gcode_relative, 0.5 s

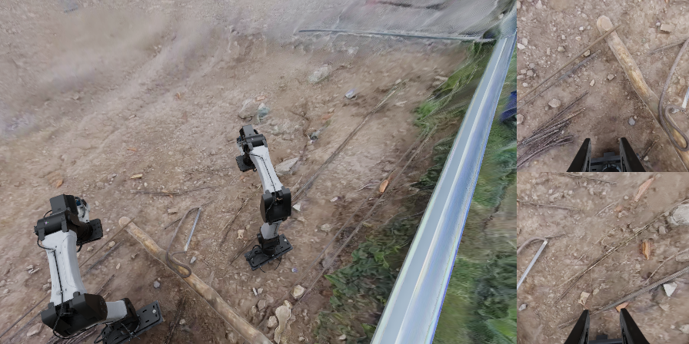R 286 -346 337, 39 0 -92, -9 -100 -4, 30. L 258 284 340, 38 -4 -92, -13 -99 -1, 28. Camera -418 -11 1188, 58 -32 -75, -49 -87 0

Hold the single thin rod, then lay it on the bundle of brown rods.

T1 G91 G1 X15.4 Y-6.6 Z-31.7 A1.5 B3.5 C-6.0 S29.7
T2 G91 G1 X-8.8 Y-54.6 Z-25.8 A1.1 B2.4 C-5.4 S28.2
